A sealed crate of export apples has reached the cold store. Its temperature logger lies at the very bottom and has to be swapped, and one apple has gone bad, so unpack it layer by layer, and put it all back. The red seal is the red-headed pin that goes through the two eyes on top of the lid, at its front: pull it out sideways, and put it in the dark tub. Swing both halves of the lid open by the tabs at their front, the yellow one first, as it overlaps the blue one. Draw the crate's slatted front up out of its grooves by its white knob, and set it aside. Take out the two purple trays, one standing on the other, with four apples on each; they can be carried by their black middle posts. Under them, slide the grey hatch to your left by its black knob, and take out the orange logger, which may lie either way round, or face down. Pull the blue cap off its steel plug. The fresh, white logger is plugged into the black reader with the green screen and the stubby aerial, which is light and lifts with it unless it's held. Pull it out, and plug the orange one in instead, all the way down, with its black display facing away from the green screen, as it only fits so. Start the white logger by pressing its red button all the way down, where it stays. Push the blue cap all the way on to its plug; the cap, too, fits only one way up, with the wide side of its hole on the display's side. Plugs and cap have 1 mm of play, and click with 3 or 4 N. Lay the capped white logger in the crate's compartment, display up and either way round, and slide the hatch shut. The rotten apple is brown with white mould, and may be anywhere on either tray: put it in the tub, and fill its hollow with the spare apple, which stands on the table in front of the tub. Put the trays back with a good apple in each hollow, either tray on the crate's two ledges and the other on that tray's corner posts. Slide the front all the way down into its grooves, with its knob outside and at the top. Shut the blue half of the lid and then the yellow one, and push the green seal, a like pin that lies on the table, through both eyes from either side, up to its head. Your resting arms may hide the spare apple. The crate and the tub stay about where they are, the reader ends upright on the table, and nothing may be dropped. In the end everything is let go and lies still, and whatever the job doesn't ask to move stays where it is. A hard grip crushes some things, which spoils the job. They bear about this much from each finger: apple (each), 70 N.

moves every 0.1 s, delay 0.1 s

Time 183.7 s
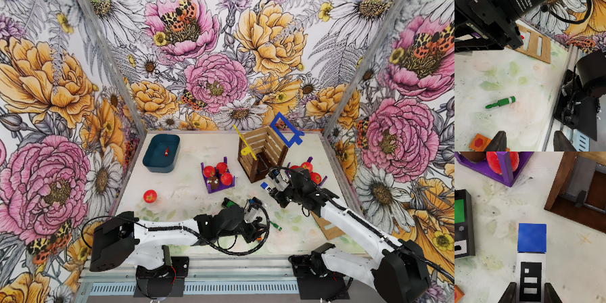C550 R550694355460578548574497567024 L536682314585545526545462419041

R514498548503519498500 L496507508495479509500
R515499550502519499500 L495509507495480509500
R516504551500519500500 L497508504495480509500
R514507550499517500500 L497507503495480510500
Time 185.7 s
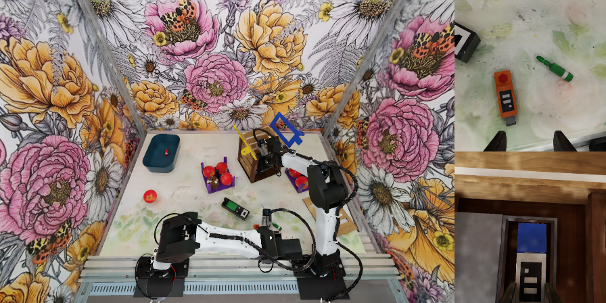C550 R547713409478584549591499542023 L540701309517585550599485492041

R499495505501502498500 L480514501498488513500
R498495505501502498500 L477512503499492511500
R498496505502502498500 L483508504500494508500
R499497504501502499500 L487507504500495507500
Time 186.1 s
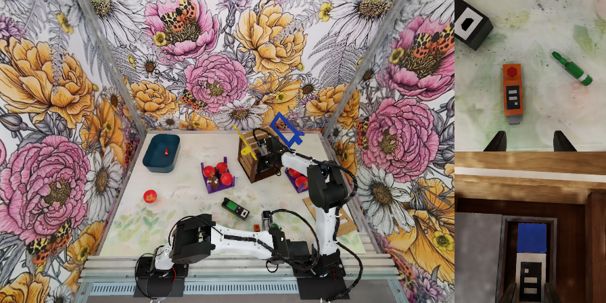C550 R547712409478584549591499542023 L539706309505587549600492503041

R500501502 L488508505500496507500
R501501502 L488508506500496507500
R501502501 L489507506500496507500
R501503500 L490504505500497506500
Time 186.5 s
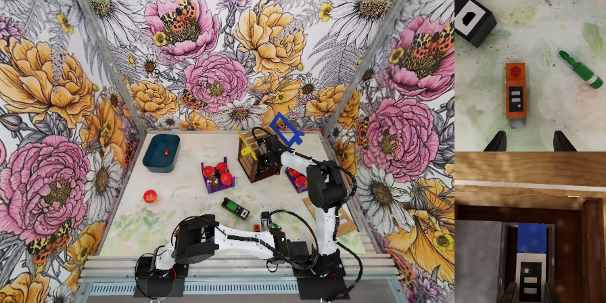C550 R546711410480584550591498541023 L538708309502587549600494506041

R500502499 L490501504500498506500
L491498504501498505500
L491497504501498505500
L491497504501498505500
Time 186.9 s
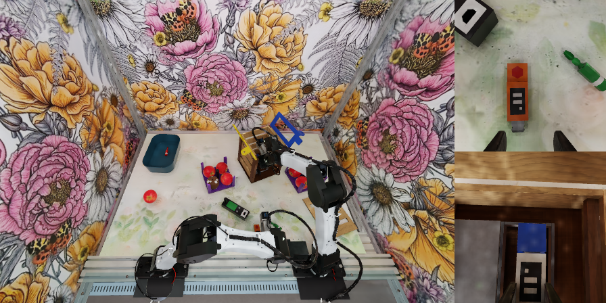C550 R546712410480584550591498540023 L538710310501588548600495507041

L491497504501498505500
L491498503501499505500
L492499502501499504500
L494500502501500503500
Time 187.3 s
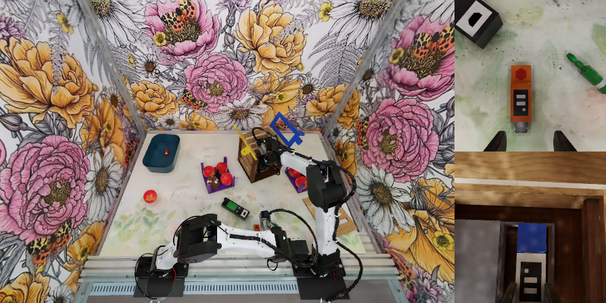C550 R546712410480584550591498540023 L537709310498588548600497508041

L497499502
L500499502
hold
hold
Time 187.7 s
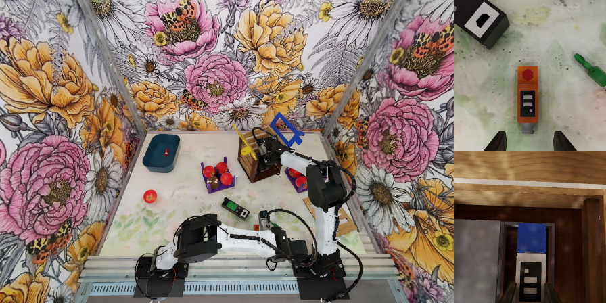C550 R546712410480584550591498540023 L536709310496588548600500508041

hold
R500504499 L499506505
R499507498499500499500 L497513509
R499511497 L496519512
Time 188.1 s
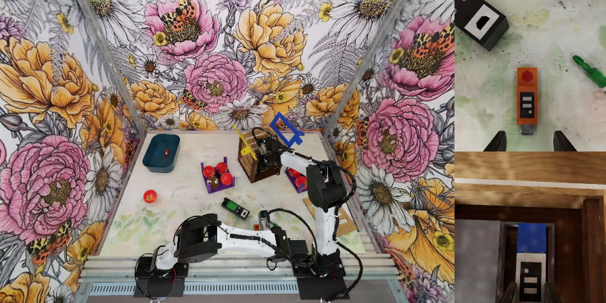C550 R546712410480584550591498540023 L536709311497587549600499509041

R498514497497500499500 L495524513
R499516496497500498500 L499524512
R499516496497500498500 L501525511
R499511497 L501520507
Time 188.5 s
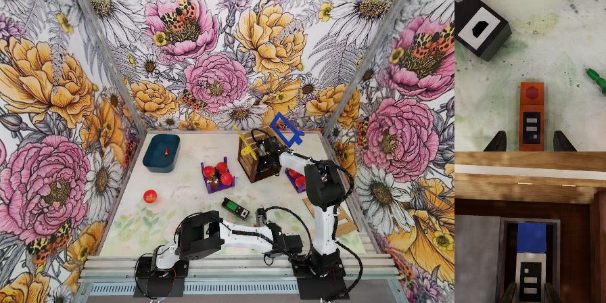C550 R546716409481586547591498541023 L534716316496587549599499510041

R500506498 L501513503
R501504499 L501506500
R501503499 L500504499500501500495
R501504499 L499504499500501500495
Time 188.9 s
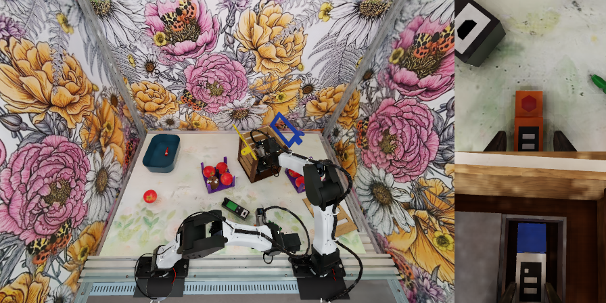C550 R545716409481586547591498541023 L535718317496587549599499510040

R501503499 L498504499500501501490
R501503499 L498504499500501501490
R501503499 L498503499500501501490
R500503499 L499502499500501500490
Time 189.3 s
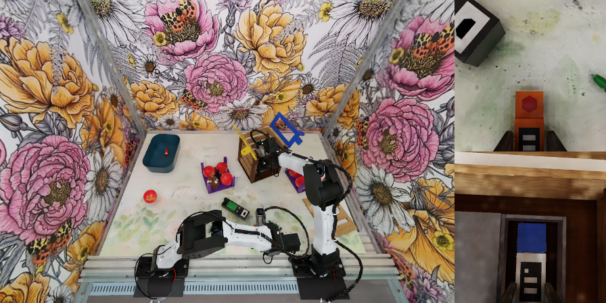C550 R546716409481586547591498541023 L534719317496587549600499510028

R500503499 L499501499500501500490
R500502499 L500501499500500500490
L500500499500500500495
L500501499499500500495
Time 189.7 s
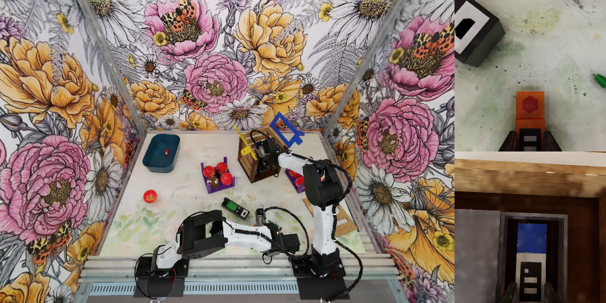C550 R546717408481587547591498541023 L534719317496587549600499509023

L500494499499500500495
L500490499500500500505
L500486499
L500483499
L499480500
L501477500
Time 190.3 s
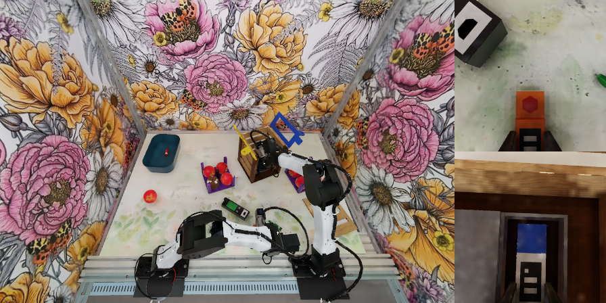C550 R546717409481586547591498541023 L533719317495587549600501509023

L504475500
L506472500500500496500
L506474500500500496500
L505476500500500496500
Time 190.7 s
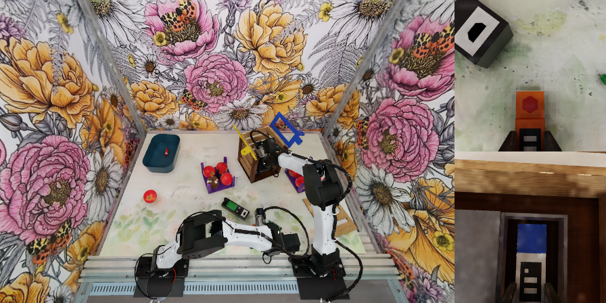C550 R546717409481586547591498541023 L533718317493587549600503509023

L506477500500500496500
L506477500500500495500
L507478500500500495500
L507478500500500495500
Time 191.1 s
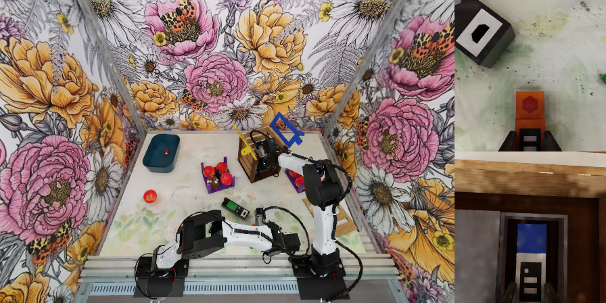C550 R546717409481586547591498541023 L532717317493587549600503509023

L507481500500500495500
L504488500
L500497499
L499503499
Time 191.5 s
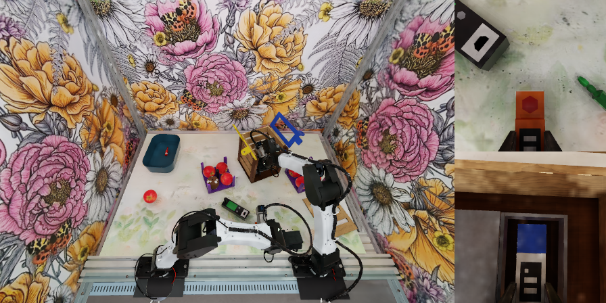C550 R546717409481586547591498541023 L534711317497587549600498509023

L499503499
L500503499
L500503500
L500503500
L500503499
L500503499
L500503499
L500503500
L500503499
L500503500
L500503500
L500502500
L500502500
L500502500
L500502500
L500502500
R500500500500500500514 L500502500
R500500500500500500507 L500502500
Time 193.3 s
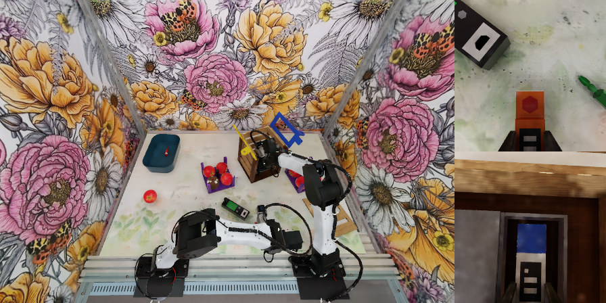C550 R546717409481586547591498541025 L534711317497587549600498509023

hold
hold
hold
hold
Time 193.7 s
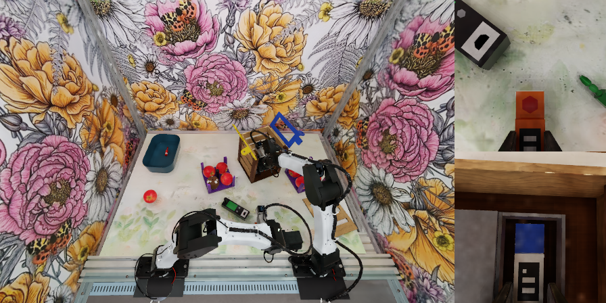C550 R546717409482586547591497540031 L534712317497587549600499509023

hold
R500490498
R500480497
R502474490504500503500
R503467484509500506500
R505463476516500509500
R504459476522500512500
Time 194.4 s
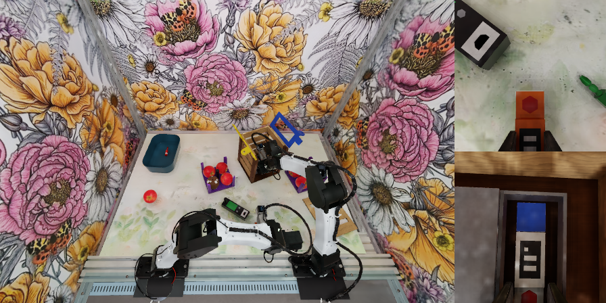C550 R549716401481586547591498540030 L534712317497587549600499509023

R498461482523501512500
R493462491522501511500
R489463498520501510500
R489466499517500509500
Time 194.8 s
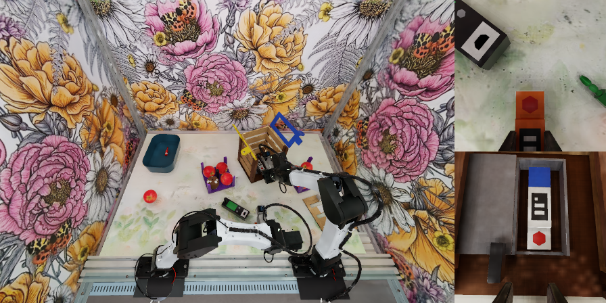C550 R550714391476579557592499540030 L534712317497587549600499509023

R489472501514501507500
R490477504512501505500
R489480504510501504500
R491482504509501503500
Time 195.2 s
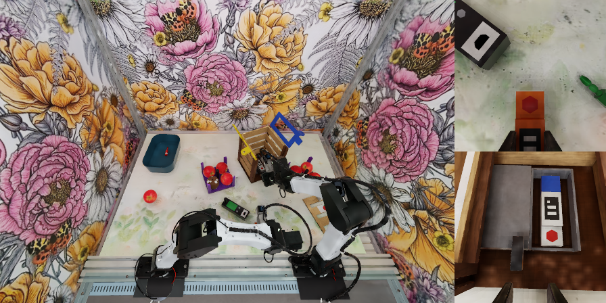C550 R547712388472573562591501541030 L534712317497587549600499509023

R492483504509502503500
R493484504509502503500
R494484504508502503500
R496483506507502503500
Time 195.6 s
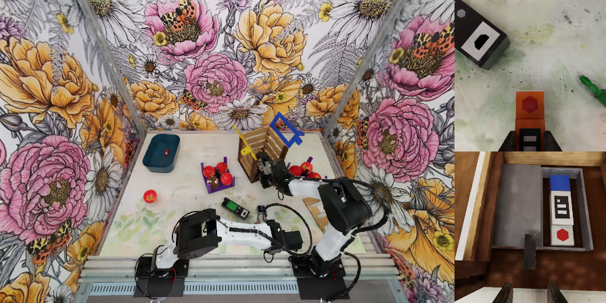C550 R545713387471572563591501541030 L534712317497587549600499509023

R497482507507502502500
R498482507506502502500
R498483506506501502500
R499483506506501502500
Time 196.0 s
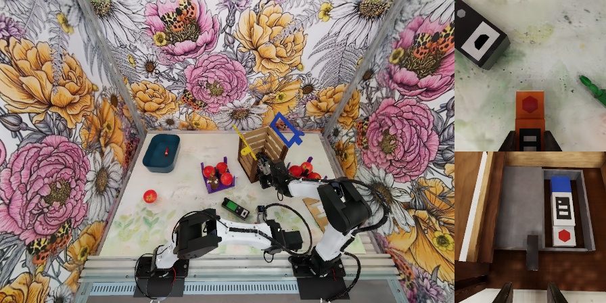C550 R545713387471571564592501540030 L534712317497587549600499509023

R499483506506501502500
R499484505505501502500
R499487504504501501500
R499492503
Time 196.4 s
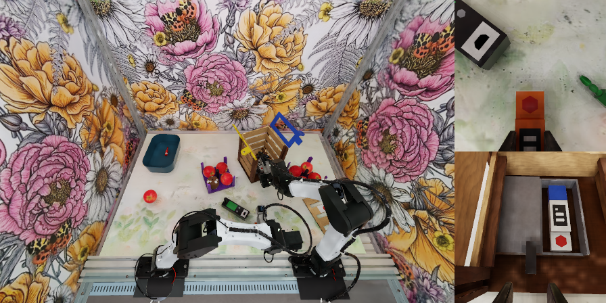C550 R545710388471568567592501539030 L534712317497587549600499509023

R499498501
hold
hold
hold
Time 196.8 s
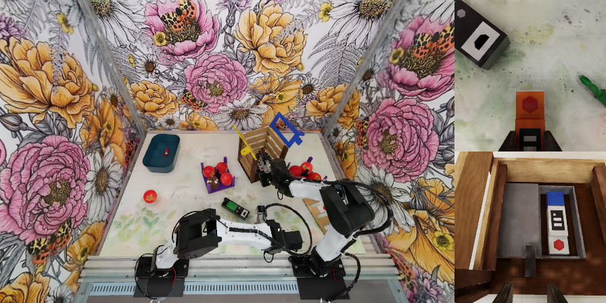C550 R544709389471567568592500539030 L534712317497587549600499509023

R498505506
R495510511
R494514515
R493517517
R497515512499500500495
R500510510500501500495
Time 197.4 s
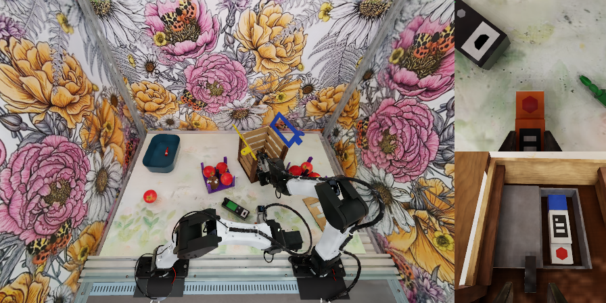C550 R543712392471568568592500539028 L534712317497587549600499509023

R508505511500502500490
R516505513500504500490
R522506514499505500493
R527508515499506500500
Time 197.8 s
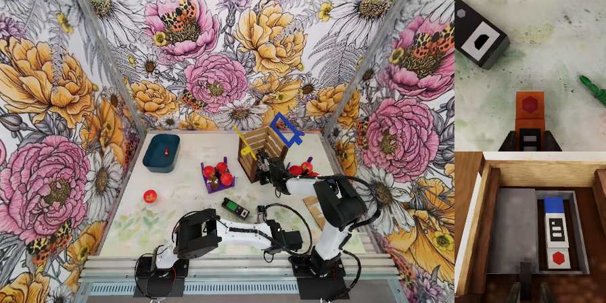C550 R545711394473567569593500537016 L534712317497587549600499509023

R527508515499505500500
R526508515499505499500
R521507513499503499500
R516508511499502499500
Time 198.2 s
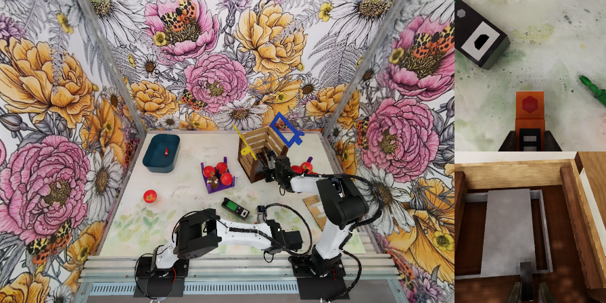C550 R553711397477566571595501531016 L534712317497587549600499509023

R514508509
R513508509499501499500
R510508508
R507508506
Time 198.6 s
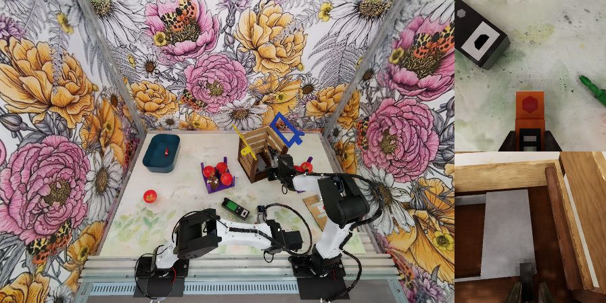C550 R556711398477566571596502529016 L534712317497587549600499509023

R507508506
R507508506
R508501500
R508494494
R508487488
R509480482499500498500
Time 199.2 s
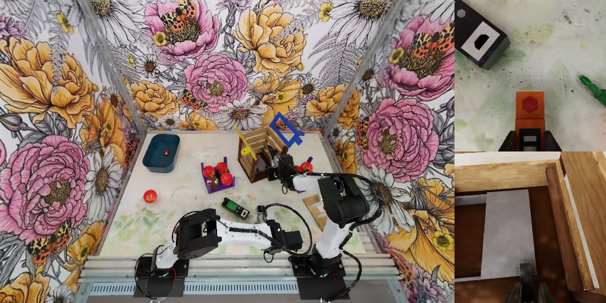C550 R556711398477566571596502529016 L534712317497587549600499509023

R508484484
R506495487498499498500
R505507490496499497500
R505512490495500497500
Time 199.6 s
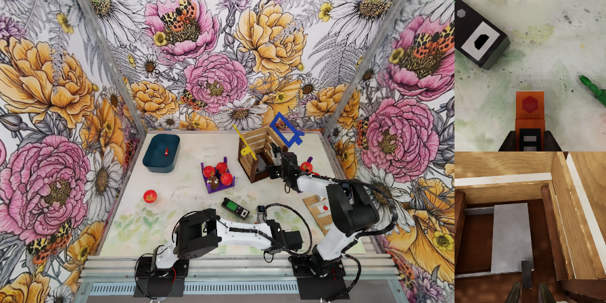C550 R557703397477564574596502529016 L534712317497587549600499509024

R505511491495500498500
R504510492496500498500
R503508493497499498500
R502504496
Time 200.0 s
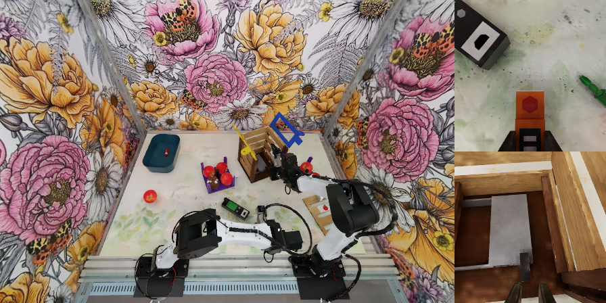C550 R558706395478567571596501529016 L534712317497587549600499509024

R501501498
hold
hold
R500498501
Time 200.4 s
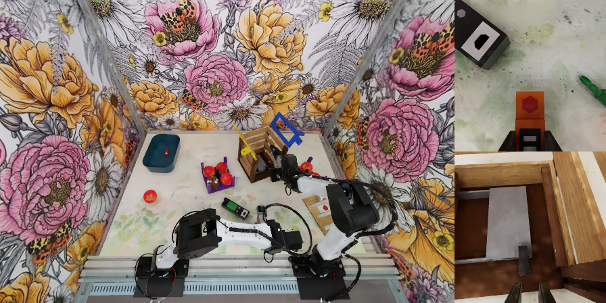C550 R558707394478568570596500529016 L534712317497587549600499509024

R499497501
R500497501
R500497501
R500498501
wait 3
R499489489500499501500 L498499503505503501500
R499480477 L496498506509506502500
R499475470499498501500 L494497508512507503500
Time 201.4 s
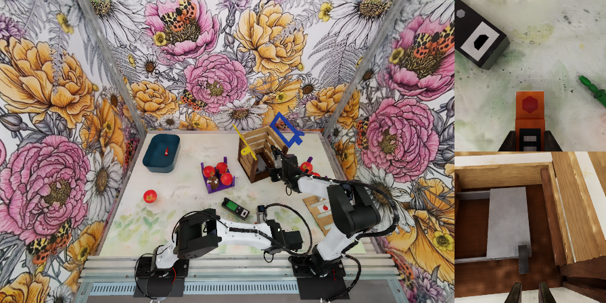C550 R559705393478567571596500529016 L534712317497587550600499508024

R494480468495492501515 L493494511517510504500
R490491466490486501515 L495488512521513503500
R485503462484480501508 L495484514524515502500
R483504461483477502500 L497478516525515500500
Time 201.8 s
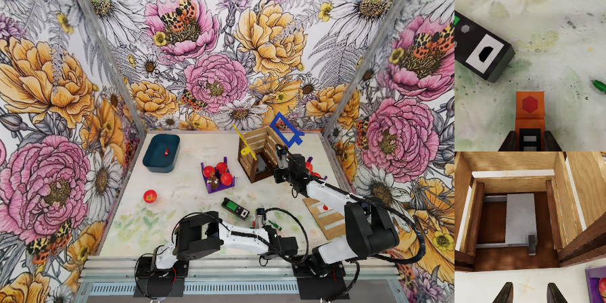C550 R558696383471568567593502538030 L530715319496578562600507497024

R482499463483475503500 L500474518525515499500
R481493464485474504500 L502474518526515498500
R480490464486474505500 L501474517526516499500
R480491461485473505500 L501474516526516499500
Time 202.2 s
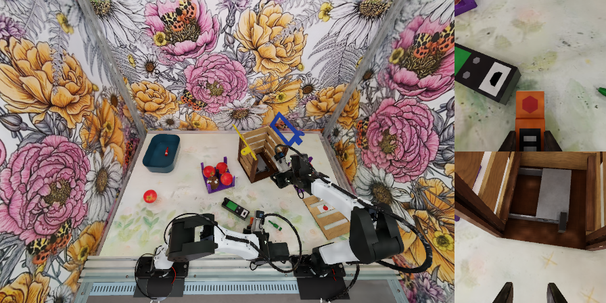C550 R554694374457575550582510556030 L527714323505564577598512484024

R481491460484473505500 L501471515526516499500
R481491459484473505500 L503469514526516498500
R481492458484473505500 L503467513526516497500
R482496456482473505500 L503466512526516496500
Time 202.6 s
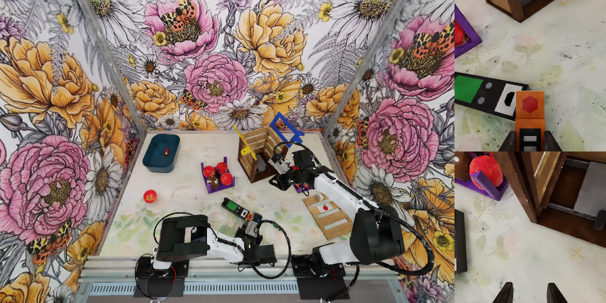C550 R550690366446578533569518571030 L524712326514550585593522472023

R482498456481474505500 L506464511525516496500
R483498456481474505500 L509461511525516496500
R483496455481474505500 L516457510524516495500
R483493455481474505500 L518456512524515496500
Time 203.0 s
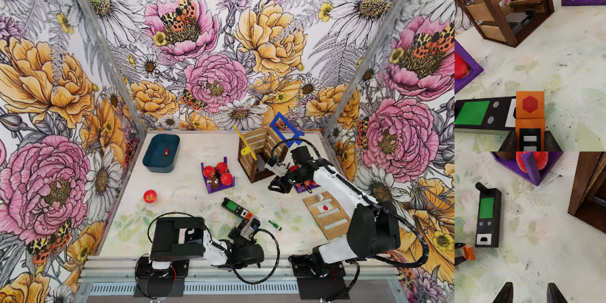C550 R547688356439579508548529583030 L522709328532531590584535458023

R482492454480474505500 L521460511523514498500
R483492455481475505500 L521465508521515500500
R487494462483481505500 L518469504517513498500
R487499468485486504500 L513473501512509496500
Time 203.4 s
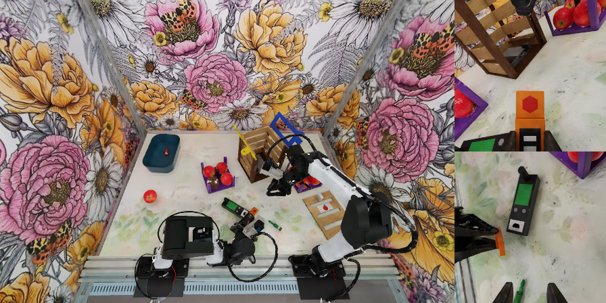C550 R543686347438577485528539588030 L527703332542516589576548456023

R486502474488491504500 L508478499507506494500
R485504479489493503500 L504483499504504495500
R487505482490495503500 L502487500502503495500
R489507484490497503500 L501489500502503495500
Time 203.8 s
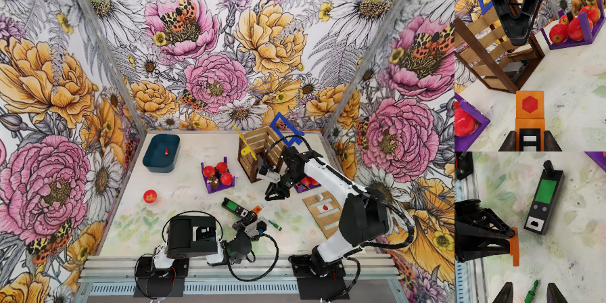C550 R540686343439576479521541589030 L529701332545512589575550456023

R489509484490497502500 L501489500501502495500
R489509485490497502500 L501490500501502495500
R488508486490497502500 L501492500500501495500
R490507487490499502500 L500493500500501496500
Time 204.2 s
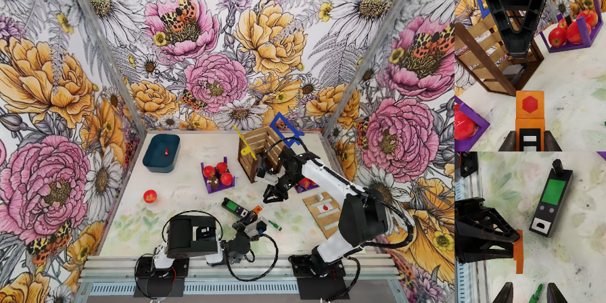C550 R538687341439576476518542589030 L529699331547510588575548455023

R492507488490500502500 L500495500
R494505490490500502500 L500496500
R495503491491500501500 L500496500
R495503491491500501500 L500497500
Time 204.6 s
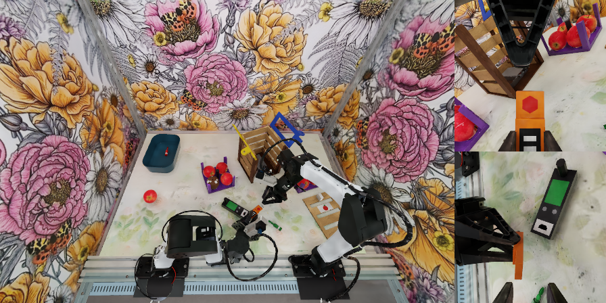C550 R538688340439575475517543589030 L529699331547509588575547454023

R495503491491500501500
R496502491491500501500
R498501493493500501500
R499499495496500500500
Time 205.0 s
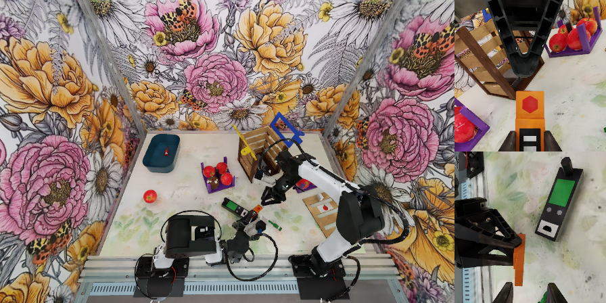C550 R536689339438573471516548586030 L529698331547509588576547454023

R500499497
hold
hold
hold
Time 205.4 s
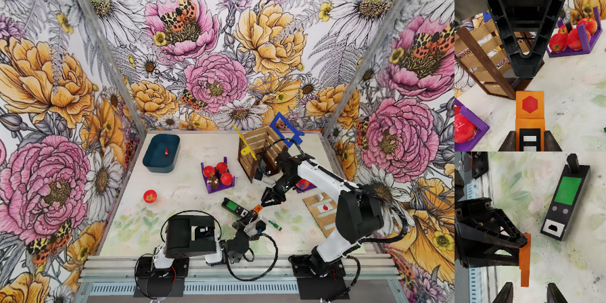C550 R536689337438572469516551585030 L529698331547509588576547454024

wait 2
R497503498501501500500
R495505494
R493507492501502499500
R495504495
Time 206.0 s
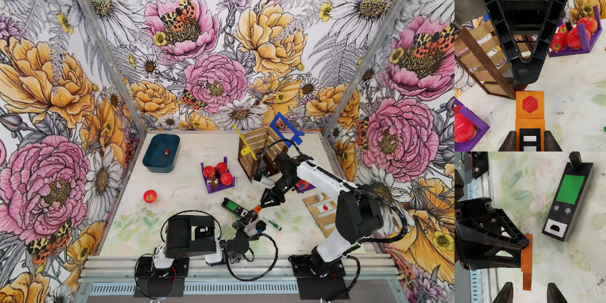C550 R535690336439572467517552584030 L529698331547509588576547454024

R495501499504502500500
R496502502505501501500
R495504500504501501500
R495505499504500501500
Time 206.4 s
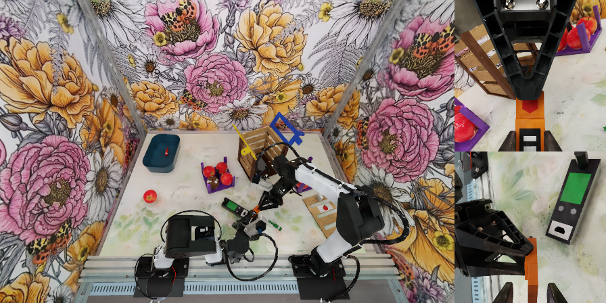C550 R534692334439572468518553583030 L529698331547509588576547454024

R495505500504501501500
R496502501504501501500
R498500502504501501500
R499498503504500501495
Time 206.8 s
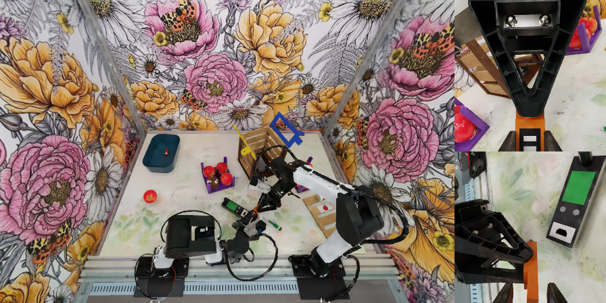C550 R532694334439572468519553583030 L529698331547509588576547454024

R500498502504500501495
R500498502504500501490
R500498502504500501490
R500498501503500501490
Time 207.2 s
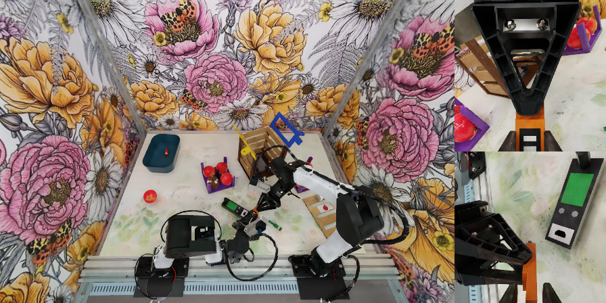C550 R532694334439572468518552583020 L529698331547509588576547454024

R501499501502500500491
R501500500501500500493
R501501500500500499495
R501500499500500500495
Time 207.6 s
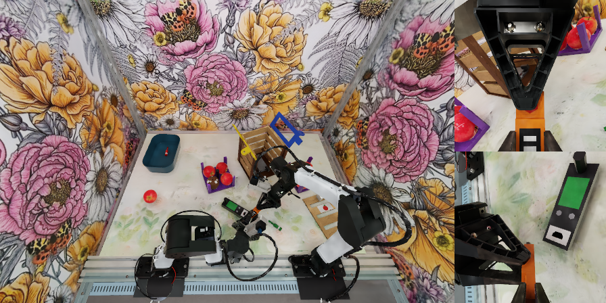C550 R532693335438573470518550585008 L529698331547509588576547454024

R501500499500500500495
R501500499500499500495
R501500499500499500505
hold
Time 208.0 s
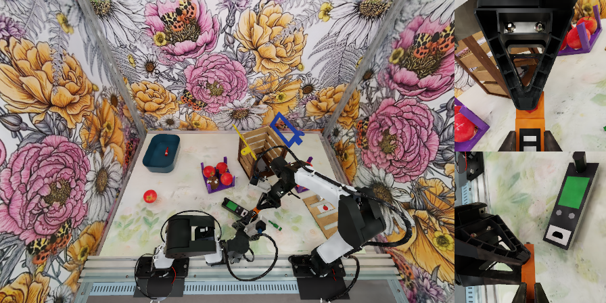C550 R532693334438573471519550584007 L529698331547509588576547454024

hold
hold
L500500500500499500517
L500500500500499500517
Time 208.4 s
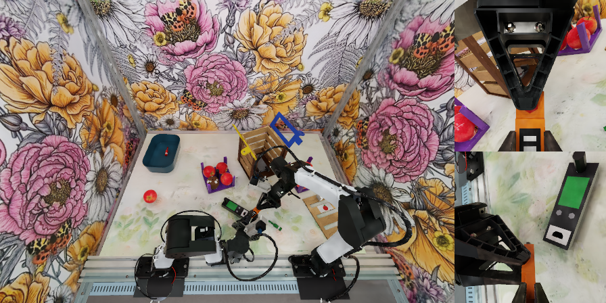C550 R532693334438573470519550585007 L529698331547509588576547454026

L500500500500500500511
hold
hold
hold
